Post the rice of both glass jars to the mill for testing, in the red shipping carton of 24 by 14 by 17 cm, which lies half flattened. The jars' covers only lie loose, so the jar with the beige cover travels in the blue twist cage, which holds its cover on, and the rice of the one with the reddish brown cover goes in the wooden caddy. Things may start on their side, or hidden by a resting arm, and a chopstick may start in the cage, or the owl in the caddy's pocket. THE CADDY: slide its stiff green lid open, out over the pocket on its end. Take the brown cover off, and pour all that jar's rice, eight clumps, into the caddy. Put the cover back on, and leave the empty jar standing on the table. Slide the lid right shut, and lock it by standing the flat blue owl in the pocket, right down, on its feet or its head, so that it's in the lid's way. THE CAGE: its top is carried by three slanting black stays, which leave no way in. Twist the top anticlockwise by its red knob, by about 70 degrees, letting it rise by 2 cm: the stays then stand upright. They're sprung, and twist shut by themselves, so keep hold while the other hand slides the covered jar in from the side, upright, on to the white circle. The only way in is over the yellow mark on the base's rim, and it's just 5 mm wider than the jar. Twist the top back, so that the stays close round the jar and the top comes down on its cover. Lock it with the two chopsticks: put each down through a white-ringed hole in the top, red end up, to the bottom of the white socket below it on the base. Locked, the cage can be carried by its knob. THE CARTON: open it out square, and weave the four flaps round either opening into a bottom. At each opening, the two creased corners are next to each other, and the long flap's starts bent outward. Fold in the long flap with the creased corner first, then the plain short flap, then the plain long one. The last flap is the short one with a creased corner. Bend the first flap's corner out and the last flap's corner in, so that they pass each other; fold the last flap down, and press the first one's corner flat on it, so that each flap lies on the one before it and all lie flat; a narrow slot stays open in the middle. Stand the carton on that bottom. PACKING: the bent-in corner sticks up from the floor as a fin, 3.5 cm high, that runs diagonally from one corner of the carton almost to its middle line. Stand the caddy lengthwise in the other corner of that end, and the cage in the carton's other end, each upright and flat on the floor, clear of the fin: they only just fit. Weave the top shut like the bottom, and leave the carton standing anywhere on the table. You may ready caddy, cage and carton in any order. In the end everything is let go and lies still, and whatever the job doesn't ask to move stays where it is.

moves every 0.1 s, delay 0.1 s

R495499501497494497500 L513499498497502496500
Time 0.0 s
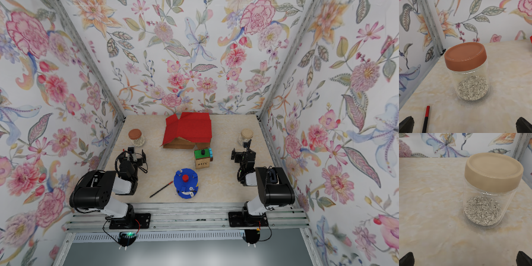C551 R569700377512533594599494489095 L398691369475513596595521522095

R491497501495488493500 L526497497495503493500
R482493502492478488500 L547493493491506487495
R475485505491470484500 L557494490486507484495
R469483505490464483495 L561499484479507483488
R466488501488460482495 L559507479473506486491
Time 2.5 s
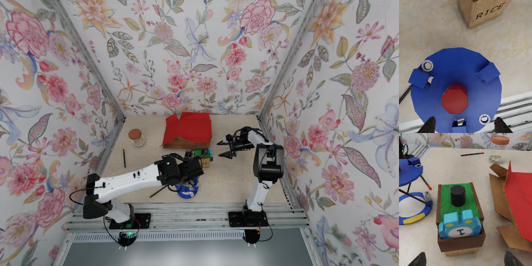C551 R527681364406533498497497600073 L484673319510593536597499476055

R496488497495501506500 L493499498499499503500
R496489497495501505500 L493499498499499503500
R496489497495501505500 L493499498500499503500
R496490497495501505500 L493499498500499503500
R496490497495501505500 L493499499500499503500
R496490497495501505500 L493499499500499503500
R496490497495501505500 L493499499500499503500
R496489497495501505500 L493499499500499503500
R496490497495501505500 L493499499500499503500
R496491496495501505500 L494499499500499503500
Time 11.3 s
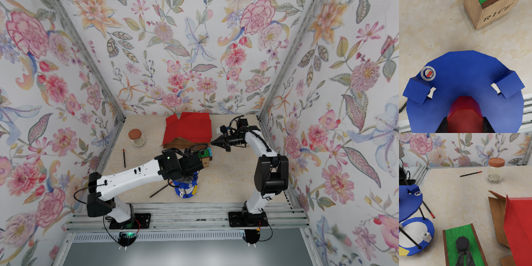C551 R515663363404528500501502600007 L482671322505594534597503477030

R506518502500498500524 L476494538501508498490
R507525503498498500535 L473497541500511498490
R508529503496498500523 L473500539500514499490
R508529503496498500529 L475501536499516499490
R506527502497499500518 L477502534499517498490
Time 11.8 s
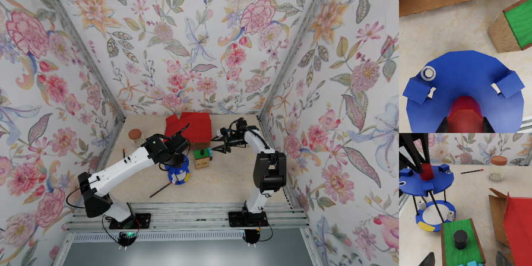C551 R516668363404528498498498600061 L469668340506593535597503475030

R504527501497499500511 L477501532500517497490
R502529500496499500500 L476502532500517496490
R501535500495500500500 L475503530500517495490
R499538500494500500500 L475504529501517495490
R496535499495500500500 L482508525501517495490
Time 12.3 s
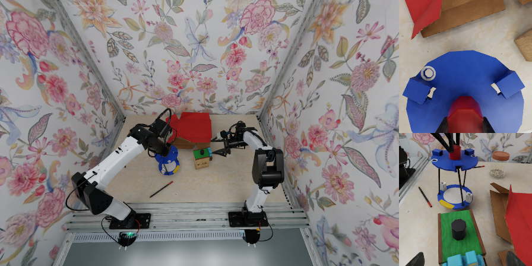C551 R517674364404528497496497600076 L452669355509594532593503465030

R495531501495500500500 L488512521501516495490
R494527500495501500500 L500518514501514495490
R493524500494501500500 L509524509500511494490
R494521499494501500500 L515525505500508494490
R495517500494501500500 L516523504500506493490
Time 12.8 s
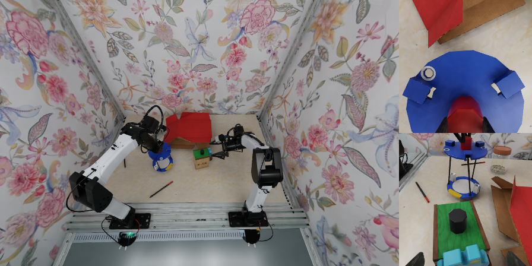C551 R515680364404528497496496600076 L443674360511595531589505455030

R497514499494501500500 L514519506502504493490
R499513498494501500500 L514516506502503493490
R500512497494500500500 L511515504501505495490
R500512496494500500500 L511514505500508495490
R500512496494500500500 L511515505500516495490
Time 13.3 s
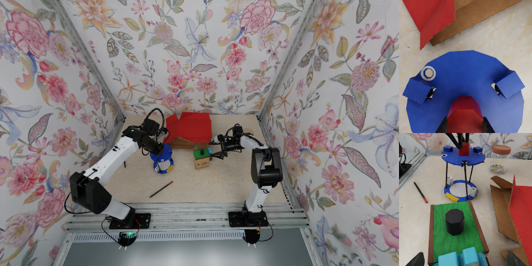C551 R514681364404528498497496600076 L444677360514594532588503452030

R500512497495500500500 L511516502498524496490
R500512496495500500500 L510517500497531497490
R500512496494500500500 L511518499497536497490
R500512496494500500500 L511519497496539498490
R500512496494500500500 L511521495495541498490
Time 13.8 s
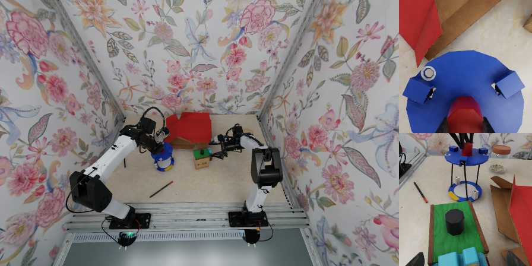C551 R514681364404528498497496600076 L445677363524592530572503431030

R500512496494500500500 L510523493494541499490
R500512496494500500500 L508525490493541499490
R500512496494500500500 L508526489493538500490
R500512497495500500500 L507527488492535500490
R500512497495500500500 L507527487492528500490
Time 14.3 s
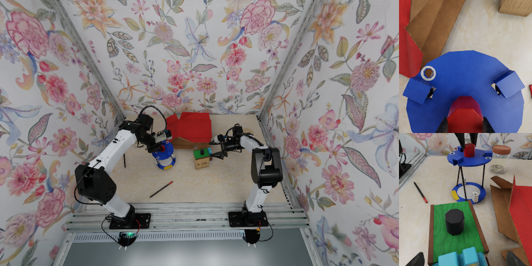C551 R514681364404528498497496600076 L445677364534592519537506407030

R500512497495500500500 L506528487491522500490
R500512496495500500500 L505526488491515500490
R500512496494500500500 L505525489490510499490
R500509497495500500500 L505525489490506499528
R500507498496500500500 L505525490490504499528
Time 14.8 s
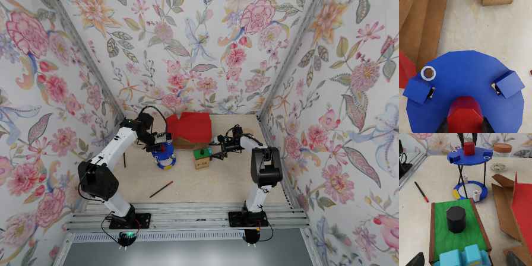C551 R514683364404528497497498600076 L445678364535593514518508402034

R500506498497500500500 L506523489490503498518
R500506498497500500500 L507520488490503497500
R500506498497500500500 L507520488490503497500
R500506498497500500500 L507520488490502497500
R500506498497500500500 L507520488490502497500
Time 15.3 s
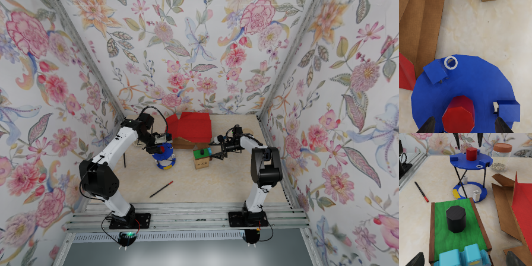C551 R514683364404528497497498600076 L445679364534593513516508402056

R500505499497500500500 L507520488490502497500
R500504499 L507514488490502496500
L506508488489501496500
L505501487489498497500
L505495487489494497500
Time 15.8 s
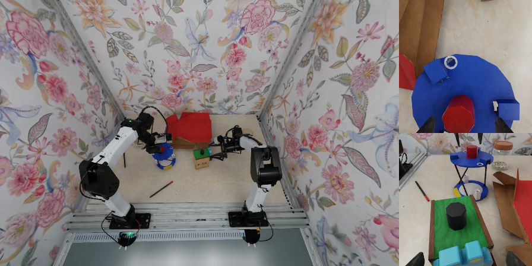C551 R514684364404528497497500600076 L445678364534593513516508402056

L504497486488486498500
L503501484486479499500
L504504483486474500500
L504504483487470501500
L507503484489466501500
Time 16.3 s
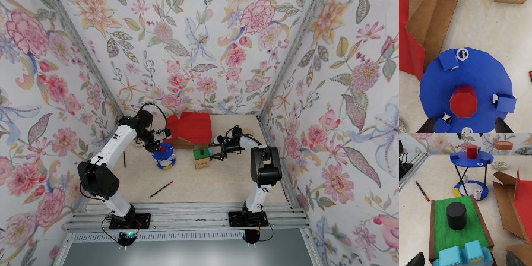C551 R514684364404528497497500600076 L443674364528595516535505407056

L506505484489463501500
L505508486489463501500
L503511487489465501500
L503512487490471501500
L503511487490477501500
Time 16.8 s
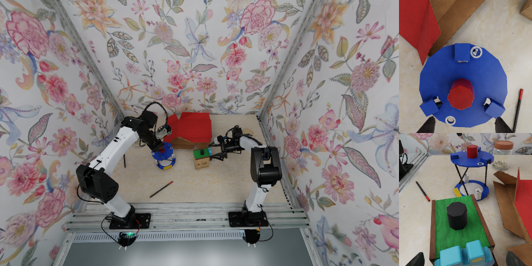C551 R514684364404528497497501600076 L444672363516596522569505428056

L504511487491485500500
L505510488492491499500
L506512488492496498500
L507512488492498498500
L508512488492500497500
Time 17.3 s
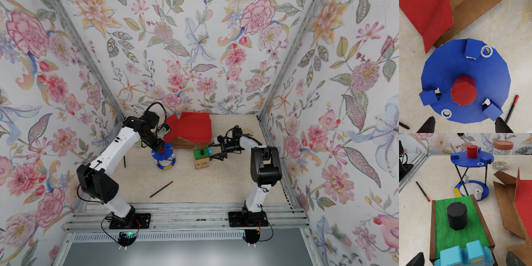C551 R514684364404528497497501600076 L443672363511597523580505440056

L508512488492500498500
L508512488492500498500
L508512488492500498500
L508511488492501497500
L508512488493501497500
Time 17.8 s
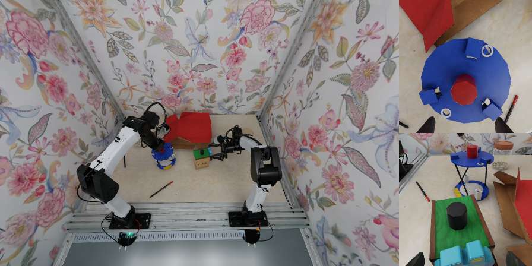C551 R514684364404528497497501600076 L443672363511597523581505441056

L508511488493501498500
L508512489493501498500
L508512489493501498500
R500500500500500500495 L508512489493501497500
R500499500500500500495 L508512488493501497500
R500500500500500500492 L508511489493501497500
R500500500500500500492 L508511489493501498500
R500500500500500500492 L508512489493501498500
R500500500500500500492 L508512489493501497500
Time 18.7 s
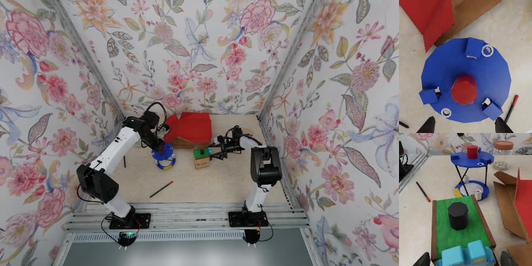C551 R514684363404528496497501600064 L443672363511597523581505441056

R500500500500500499492 L508511489493501497500
R500500501501500499492 L508512489493501497500
R500501501501500499492 L508512489493501498500
R500501500500500499495 L508511489493501498500
R501502499499500498492 L508512489493501497500
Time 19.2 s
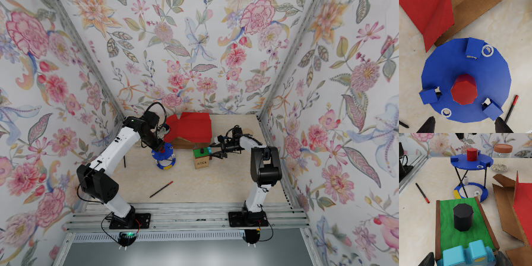C551 R514684364404526497496499600057 L443672363511597523581505441056

R501503499498500498495 L509511489493501497500
R501503499498501498495 L508512488493501497500
R501503499498501498495 L517508492497507495500
R501503499498501498506 L525505496501512493500
R501496498498501498500 L542502500508522488510
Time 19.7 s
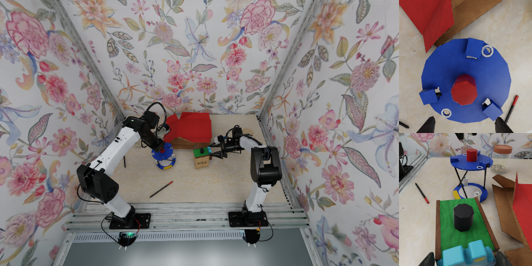C551 R514683364404526497496499600057 L443672363511597524580505440056

R501488498498500497500 L555500502513530483509
R501481498498500497500 L567506498514535479520
R501474498498500498500 L575510496514537476515
R501464499 L581521489512538472522
R500455500503500499500 L584527483510537469515
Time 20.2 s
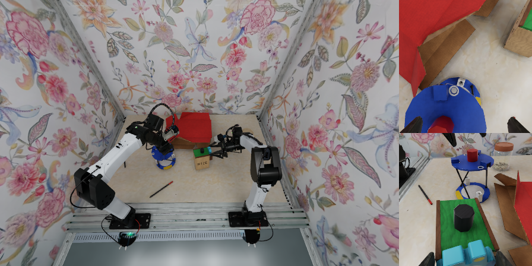C551 R514681364404528495497505600057 L460672364535587533558508419082

R500447500505500499500 L576529480507532468509
R500443499506500500500 L568526480506527467500
R500454497505500500500 L554517484505522470500
R500469496504500500500 L545513485504518473500
R500480495 L534505488502514480500
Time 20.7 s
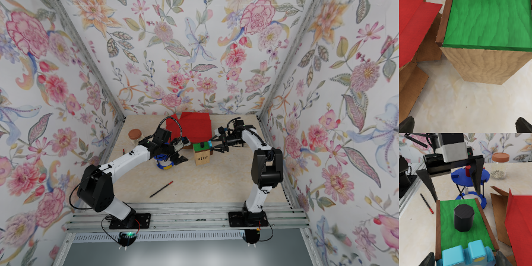C551 R514669365404528496497504600057 L480683360567569526534503406094

R500483496503500500500 L525505488499511487500
R500483498505500500500 L517507487496509492500
R500483498505500500500 L512512486494507494500
R500483499506500500500 L511515485493507496500
R500483499506500500500 L510516484492507496500
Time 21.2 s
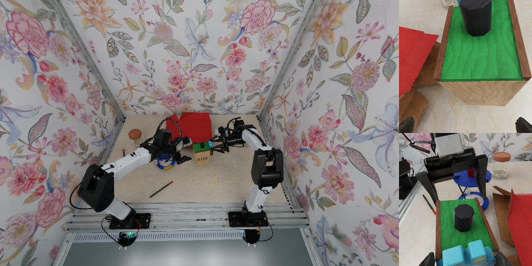C551 R514669364404528495497506600057 L485681361576559527529507404094

R500483499506500500500 L509518484492506497500
R500483499506500500500 L509518484492506497500
R500483499506500500500 L508518484492506498500
R500484499505500500500 L508519484491506498500
R500487500504500500500 L508519483491506498500
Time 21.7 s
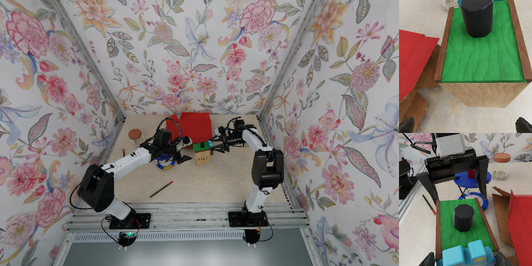C551 R514667364404528496497504600057 L486680361577558527528507404094

R500493500 L508519483491506498500
L508519483491506498500
L508519483491506498500
R500500500 L500500500500500500500
L500500500500500500500
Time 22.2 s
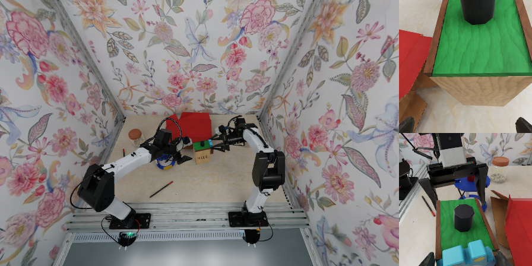C551 R514665364404528496497502600057 L486681360577558526528506404094

L499497501
L500496500
L500496500
L500497500
L500499500
L500500500500500500500
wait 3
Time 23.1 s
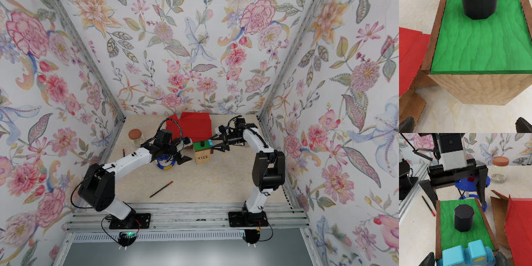C551 R514665364404529496497502600057 L486681361576559526528506404094

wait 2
R500513500
R500526500
R500539499
R500545500
R500542502 L508508497498502499500
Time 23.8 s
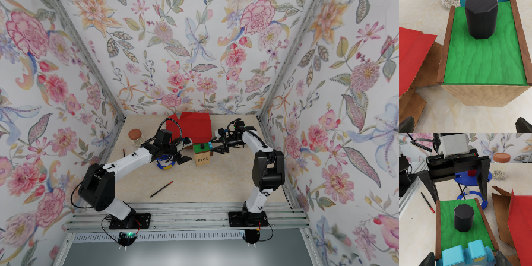C551 R514671363404529496497502600057 L486681361576559526528506404094

R500540504 L515516496497503499500
R500535504 L522524494496504498500
R500532503 L525529493495504498500
R500529502 L523527493495504497500
R500528501 L522524495496503497500
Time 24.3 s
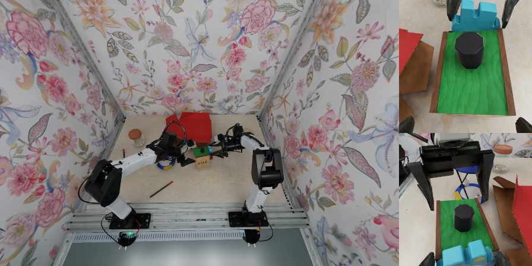C551 R514680363404529497497499600057 L492688359577560522525502403094

R500524501496500500500 L520519497497502497500
R500520500496500500500 L518515499
R500516500496500500500 L512510499
R500516499496500500500 L507506500
R500516498495500500500 L504502500500500499495
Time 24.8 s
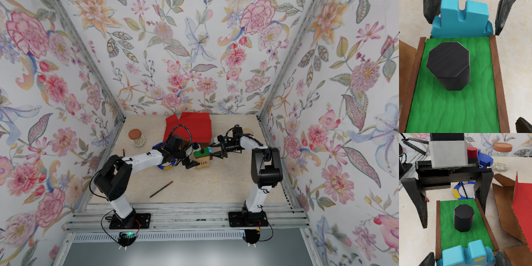C551 R514683364404528497497498600057 L498694359579559518523499403094

R500516498495500500500 L503502500500500500495
R500516498495500500500 L502503499500500500490
R500516498495500500500 L502503499500500500490
R500516498494500500500 L502503499500500500490
R500516497494500500500 L502503499500500500490
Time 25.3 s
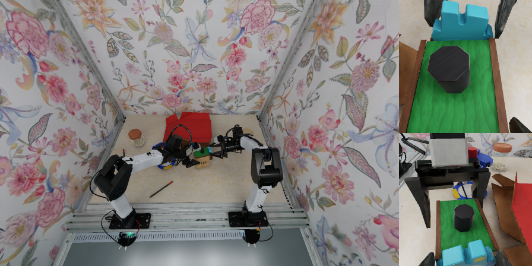C551 R514683364404528498497497600057 L498694359579558519524499403081

R500516498494500500500 L502504499500501500490
R500516498494500500500 L503503497499502500490
R501516498494500500500 L503503495499502500490
R501516498495500500500 L503503494498503499490
R500516498495500500500 L503503494498503499495
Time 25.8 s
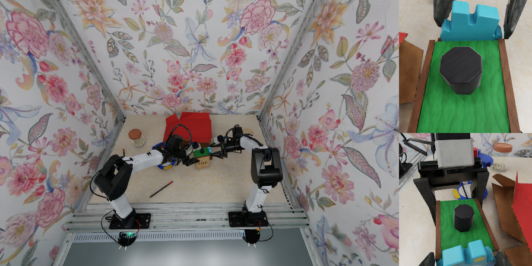C551 R514683364404528497497498600057 L498694361578559521526501403068

R500516499495500500500 L503503494498503499495
R500509498495500500500 L502507492497503501495
R501503498495500500500 L500510491496503502505
R500496498495500500500 L499514490495502503500
R500490499495500500500 L497517489494502504500
R500484500496500500500 L497517490495502504500
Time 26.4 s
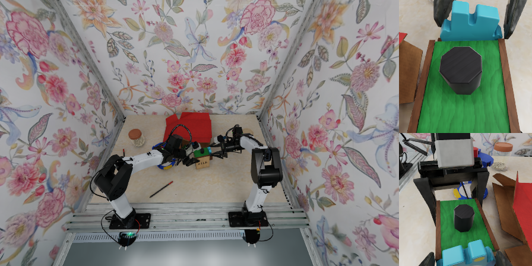C551 R514682363404529497497499600057 L498694360579558521526499403068

R500479500497500501500 L497518491496502505500
R499471500497500502500 L497515492497502504500
R499463499497500503500 L498513492498503504500
R498453498497501505500 L498512493499503504500
R497446497497501506500 L498511492500503505500
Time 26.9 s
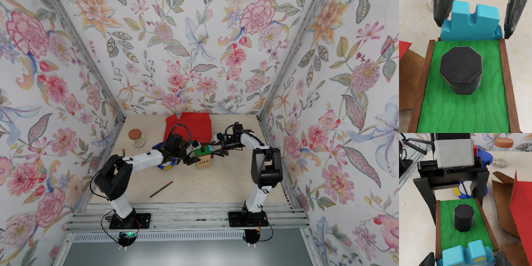C551 R515679365406535497496499600057 L499691361581554521526499404068

R496453495496500508500 L496516490499503507500
R495460494494500510500 L493522488497503509500
R494468493493500512500 L492529486496503510500
R494471493493500513500 L491532486495503511500
R494471493493500513500 L491532486495503511500
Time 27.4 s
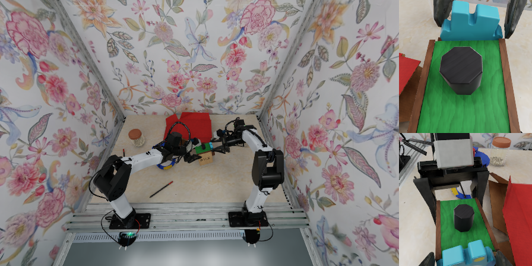C551 R516673365408540498496496600057 L501686363584549523526501403068

R493471493493500513500 L491532486495503511500
R493471494494500513500 L491532486496503511500
R493471494494500513500 L491532486496503511500
R493471494494500513500 L491532486496502511500
R493471494494500513500 L491532486496502511500
R493471494494500513500 L491532487496502511500
R493471494494500513500 L491532487496502511500
R493472494494500513500 L491532487496502511500
R493473495495500513500 L490533487496502512500
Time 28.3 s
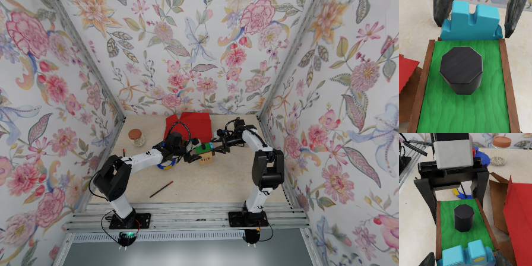C551 R516672365408538498497499600056 L501686362584549522525500403068

R494479496497499511505 L491531488496502511500
R499504499499499502505 L494513496499501506500
R502521503499500497500 L495503502501499503500
R503526504500500495505 L495503502501499503500
R503527505501500495500 L495503502501499503500
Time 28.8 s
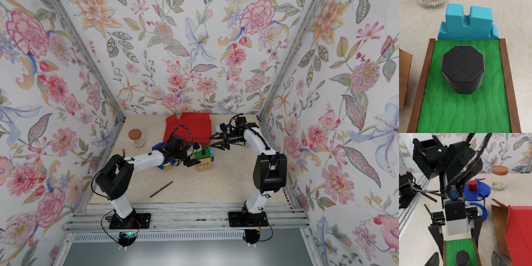C551 R513659363403524496497503600048 L500694358581557517522498403067

R503527505501500494505 L495503502501499503500
R503528505502500494505 L495503502501499503500
R503528505502500494500 L495503502501499503500
R503528505502499494505 L495502502501498503500
R503528505503499494500 L495502502500498502500
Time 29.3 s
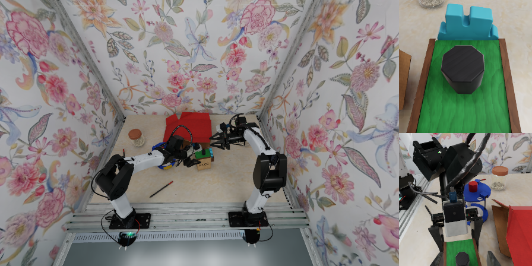C551 R513659363403523496497504600039 L500694358581557517521498402067

R503528505503499494505 L495502502500498502500
R503528506503499494505 L495502502500498502500
R503528506503500494500 L496502502
R503528506503500493505 L496502502
R503529507504499493500 L496502502
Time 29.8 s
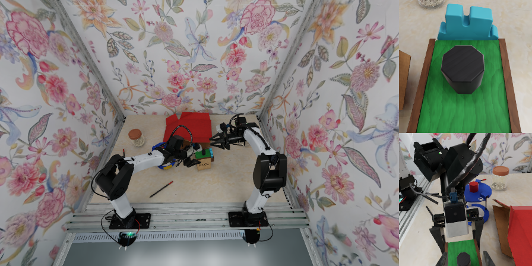C551 R513659362403523496497505600031 L500694358581557517521499402067

R503529506504499493505 L496502501
R503528507504499493505 L496502501
R503529507504499493500 L496502501
R503529507504499493505 L496502501
R503529507504500493500 L496502501
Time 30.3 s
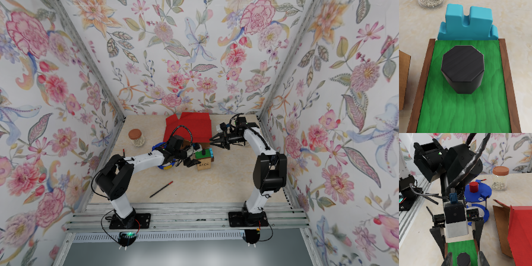C551 R513658362403523496497505600023 L500694358581557517521499402067

R503529507504499493505 L497502501
R503529507504499493505 L497502501
R503529506504499493500 L497502501
R503529507504499493505 L497502501
R503530507504500493500 L497502501
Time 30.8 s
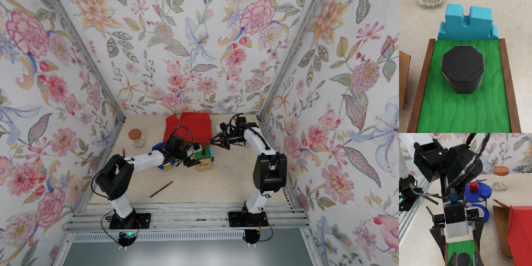C551 R513658362403523496497505600015 L500694358581557517521499402067

R503529507504500493505 L497502501
R500500500500500500505 L500500500500500500500
R500500500
R500502501501500499505
R501513503502500497500
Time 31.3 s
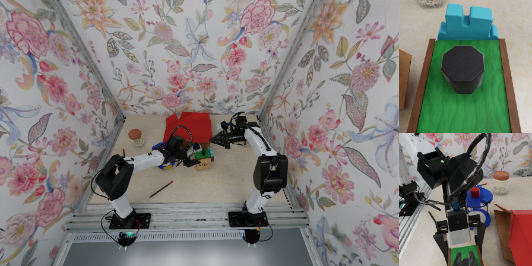C551 R513654361402519496497506600007 L500694358580557517521499402067

R502522505502500495505
R502520505502500496505
R501509503501500498500
R501504502501500498505
R501507503502500497500
